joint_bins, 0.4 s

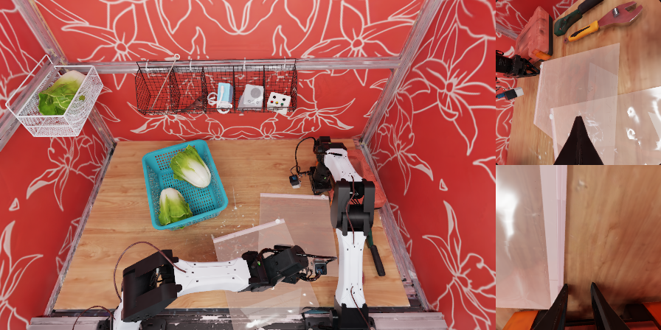R joints -1 141 120 -69 -1 -94, 474 -311 13, 2 3 -100, 100 4 2, 32. L joints -75 117 80 -11 -19 32, 188 -190 82, 49 -53 -70, -83 -3 -56, 0. Camera -92 -48 913, 61 0 -79, -1 -100 -1

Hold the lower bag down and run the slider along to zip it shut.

129 97 74 150 128 130 87 128 128 128 128 128 128 0
